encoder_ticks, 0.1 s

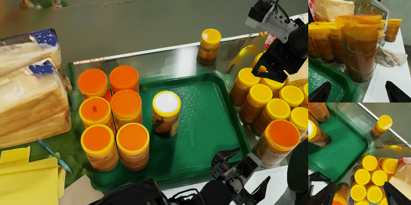R joints -28 102 110 -81 -24 -66, 366 -343 245, 41 25 -88, 65 -76 9, 81. L joints -74 135 61 67 -13 -2, 195 -303 48, 47 -87 -13, -88 -48 -2, 91. Camera 1 -24 728, 52 -10 -85, -18 -98 0
1731,3210,3299,1121,1780,1293,81,1211,3581,2741,2806,1904,2030,91

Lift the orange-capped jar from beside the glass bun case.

1731,3210,3300,1122,1780,1294,82,1216,3597,2799,2775,1909,2029,92
